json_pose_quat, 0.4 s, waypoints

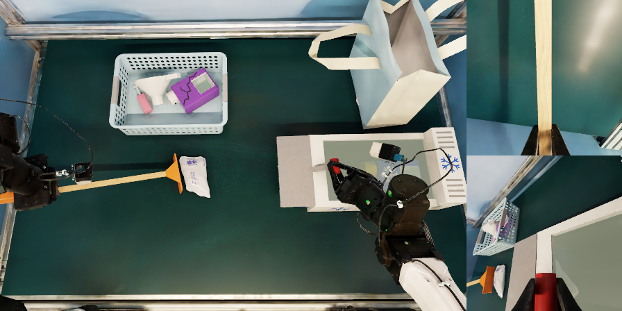R 345 -228 114, 77 44 -47, 1 -74 -67, 20. L 294 404 129, 0 1 -100, -97 -22 0, 12. Camera 150 -1 853, 29 1 -96, 0 -100 -1
{"right": {"position": [0.345, -0.228, 0.114], "rotation": [0.327, -0.845, 0.149, -0.396], "gripper": 0.020}, "left": {"position": [0.294, 0.404, 0.129], "rotation": [0.002, -0.783, 0.623, 0.003], "gripper": 0.012}}

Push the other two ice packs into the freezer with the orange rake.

{"right": {"position": [0.345, -0.230, 0.112], "rotation": [0.334, -0.845, 0.156, -0.388], "gripper": 0.000}, "left": {"position": [0.300, 0.399, 0.125], "rotation": [0.018, -0.782, 0.623, 0.024], "gripper": 0.000}}
